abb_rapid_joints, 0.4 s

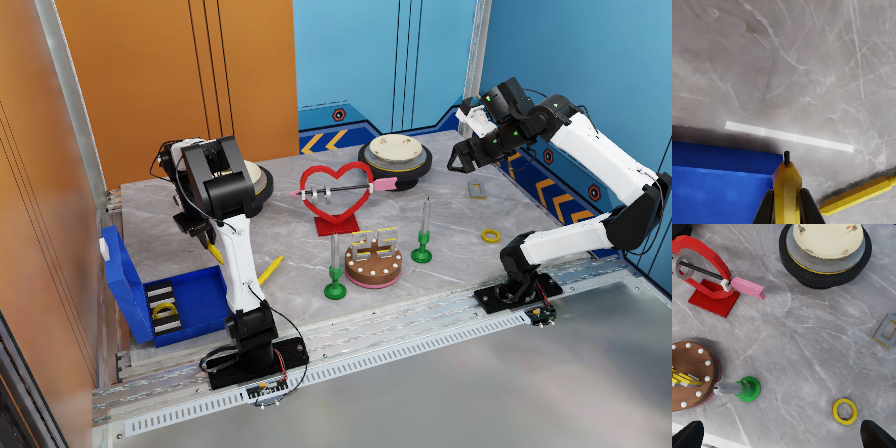R joints 27 42 66 -69 8 9, 185 -237 267, 67 19 -72, 26 -97 -1, 94. L joints 10 102 77 -65 7 -7, 320 344 81, 2 -12 -99, 30 -95 12, 16. Camera -760 404 920, 75 -26 -60, -33 -94 0
T_ROB_R: MoveAbsJ [27.4,42.2,66.3,-69.4,8.0,9.4], vmax, fine, tool0;
T_ROB_R: g_MoveTo 94.2;
T_ROB_L: MoveAbsJ [10.1,101.6,77.2,-65.4,6.8,-6.9], vmax, fine, tool0;
T_ROB_L: g_MoveTo 16.0;

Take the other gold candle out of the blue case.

T_ROB_L: MoveAbsJ [-3.2,114.9,90.8,-64.9,1.2,-52.3], vmax, fine, tool0;
T_ROB_L: g_MoveTo 0.0;
